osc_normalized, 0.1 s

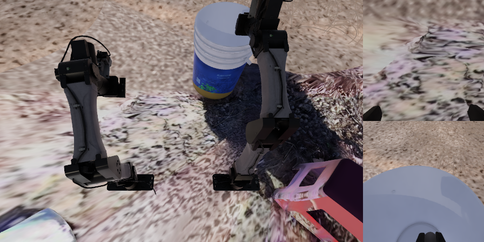R 503 -225 413, 93 1 -36, -1 -100 -4, 12. L 272 270 283, 45 -1 -89, 1 -100 1, 92. Camera -162 15 859, 47 -1 -88, 0 -100 1

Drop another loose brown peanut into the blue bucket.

[0.011, 0.013, -0.013, -0.002, 0.003, 0.007, -0.14, 0.000, 0.000, 0.000, 0.000, 0.000, 0.000, -1.00]
